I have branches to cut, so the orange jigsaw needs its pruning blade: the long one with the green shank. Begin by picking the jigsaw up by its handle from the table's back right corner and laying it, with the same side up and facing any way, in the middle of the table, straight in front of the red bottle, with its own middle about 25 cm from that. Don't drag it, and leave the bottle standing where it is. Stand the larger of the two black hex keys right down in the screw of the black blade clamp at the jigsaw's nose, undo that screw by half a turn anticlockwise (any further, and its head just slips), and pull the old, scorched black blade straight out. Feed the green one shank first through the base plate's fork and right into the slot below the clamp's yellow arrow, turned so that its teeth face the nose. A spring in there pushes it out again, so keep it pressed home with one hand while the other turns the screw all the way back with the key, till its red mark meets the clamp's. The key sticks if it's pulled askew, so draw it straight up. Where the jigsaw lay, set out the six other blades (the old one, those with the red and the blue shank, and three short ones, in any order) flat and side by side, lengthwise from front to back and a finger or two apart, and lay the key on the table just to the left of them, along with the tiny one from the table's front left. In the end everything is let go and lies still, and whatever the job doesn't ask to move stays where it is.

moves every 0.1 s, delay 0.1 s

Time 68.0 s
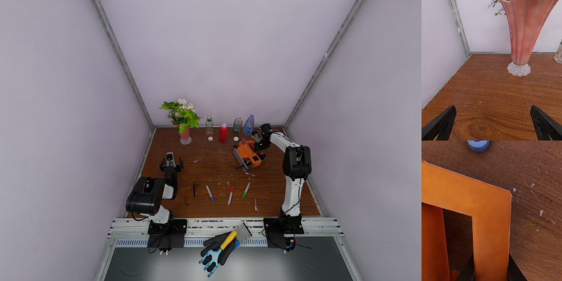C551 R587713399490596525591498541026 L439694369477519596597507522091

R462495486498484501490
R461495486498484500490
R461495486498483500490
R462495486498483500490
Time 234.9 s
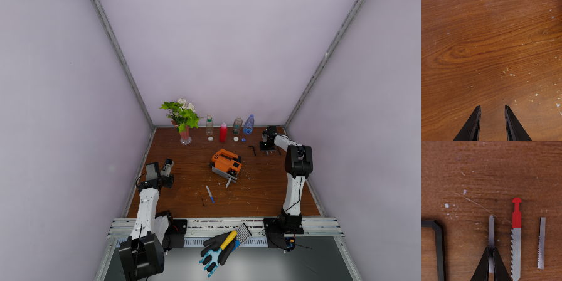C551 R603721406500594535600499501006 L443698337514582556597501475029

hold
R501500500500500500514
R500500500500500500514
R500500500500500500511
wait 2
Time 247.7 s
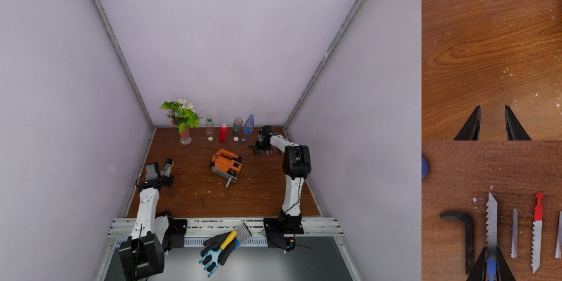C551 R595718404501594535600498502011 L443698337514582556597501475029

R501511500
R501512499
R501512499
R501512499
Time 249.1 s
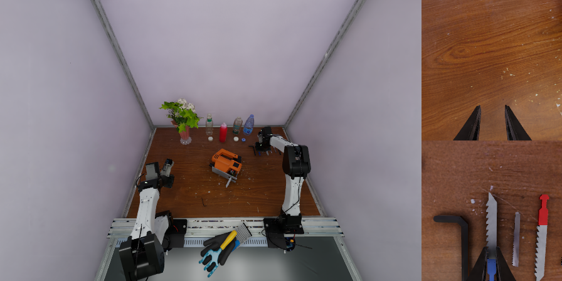C551 R595721405500594535600499503012 L443698337514582556597501475029

R500500499499500500512
hold
hold
hold
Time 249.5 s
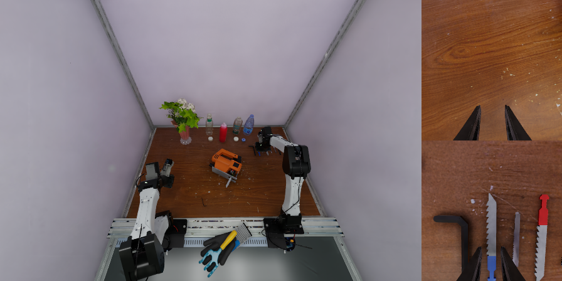C551 R595721404500594535600499503024 L443698337514582556597501475029

R500496499
R500491498499501500500
R500485499
R500478501
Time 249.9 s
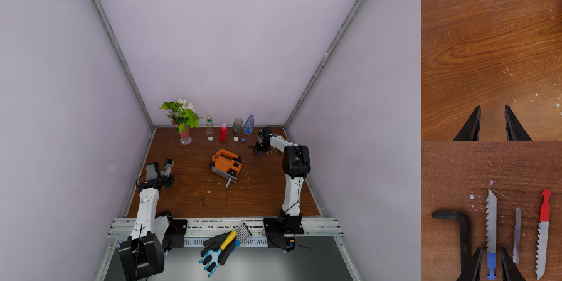C551 R595721403500595533600499503024 L443698337514582556597501475029

R498473502
R496470501
R486465491503500500500
R476458484504500500500
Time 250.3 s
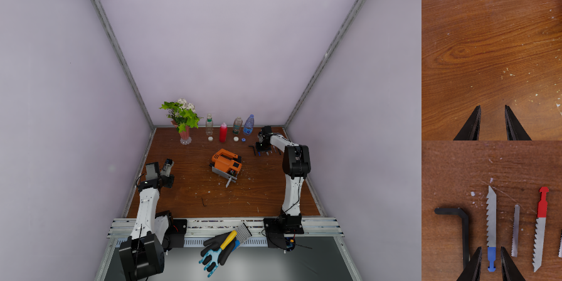C551 R595720402500595530600499503024 L443698337514582556597501475029

R460449470505500500500
R447448458504499500500
R440454448503499499500
R439460444502499499500
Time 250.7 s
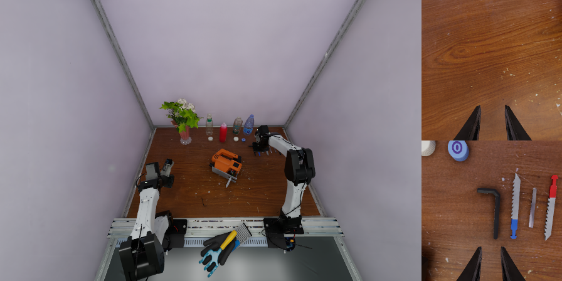C551 R582708393498595532600500506024 L443698337514582556597501475029

R440470441502500499500
R441476440502501499500
R441482439502502499500
R441484440502502499500
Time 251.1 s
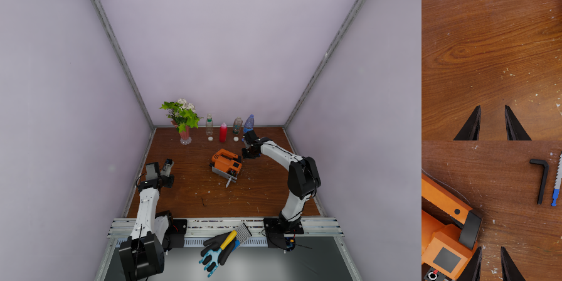C551 R560700374496595532599500513024 L443698337514582556597501475029

R442488441503502500500
R443490441503503500500
R444494441503503500500
R444495442504503500500
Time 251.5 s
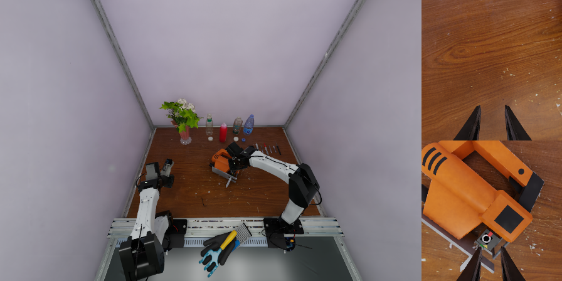C551 R537699353494595531598500520024 L443698337514582556597501475029

R444498445504503501500
R443502450504503501500
R444508455504503501500
R447512458504503501500
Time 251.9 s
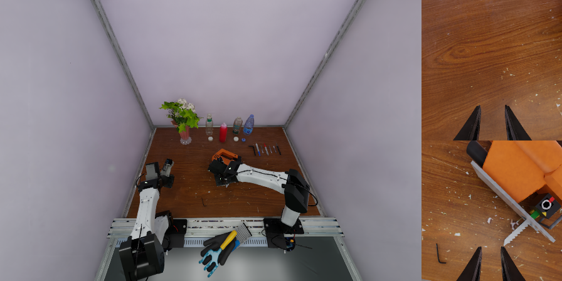C551 R517701333492595530597500525024 L443698337514582556597501475029

R452516461504503500500
R455518464504503501500
R461518469504503501500
R466517473504503501500
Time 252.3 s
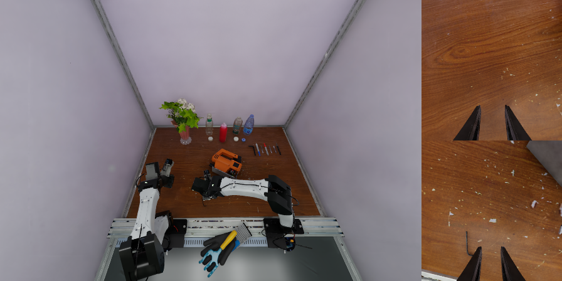C551 R500709318491595530596500528024 L443698337514582556597501475029

R474509482504502501500
R480504488504502501500
R489498496504502501500
R495495500505502501500
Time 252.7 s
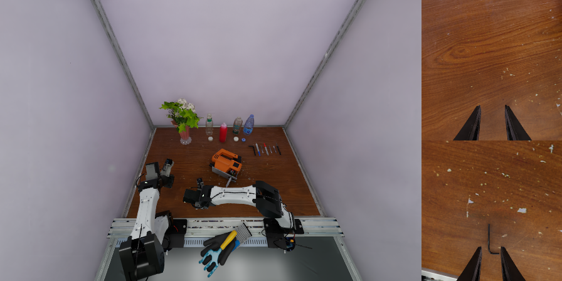C551 R491714310491595529596500528024 L443698337514582556597501475029

R499495502504502500500
R500495502504501500500
R500495502504501500500
R500495501504501500500
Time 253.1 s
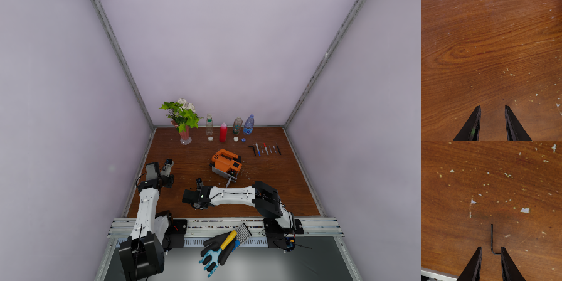C551 R491714310491595530596501527024 L443698337514582556597501475029

R500495501504501500500
R500496500
R499496501
R499497501
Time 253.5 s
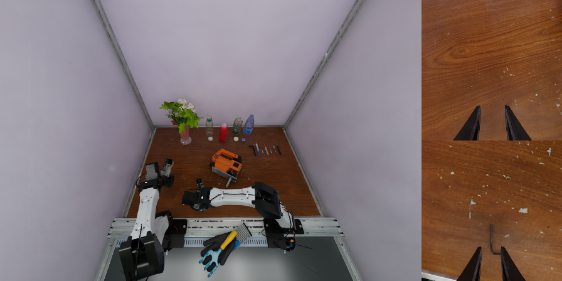C551 R491714310492594533596499527024 L443698337514582556597501475029

R499497501
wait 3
R498503500499499501500
R497508499
R497516499499499502500
R499524498
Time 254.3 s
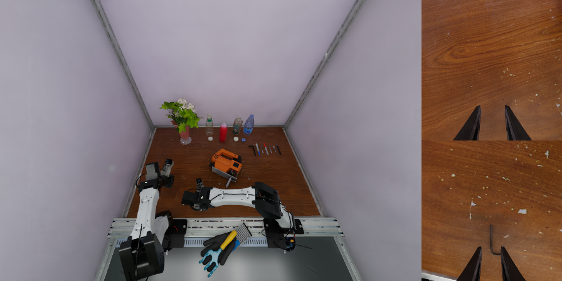C551 R491713310491594534597500526024 L443698337514582556597501475029

R502529498
R503530498499498499500
R502526498
R502522498499499498500
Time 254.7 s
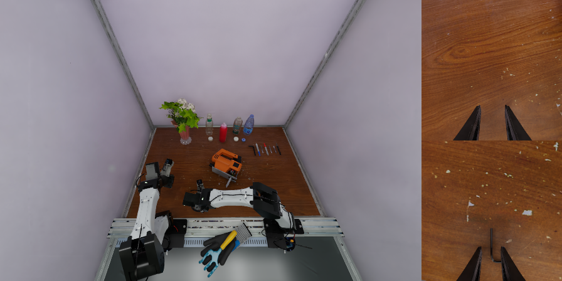C551 R491718310490594534597500526024 L443698337514582556597501475029

R502517498
R503514497
R502512498
R502511498
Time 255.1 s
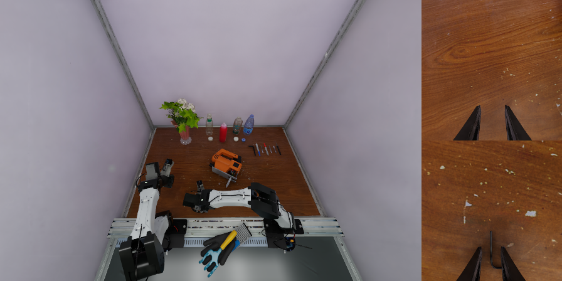C551 R491720310491594534597500526024 L443698337514582556597501475029

R502511498499498499495
R502511497499498499495
R503510497499499498492
R502508498499499498492
R501504498499499499493
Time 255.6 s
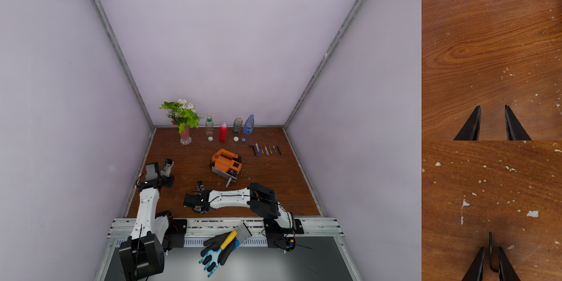C551 R491722310491594534596500526016 L443698337514582556597501475029

R502502499499499499495
R502502499499499499495
R503502499499499499495
R503502499
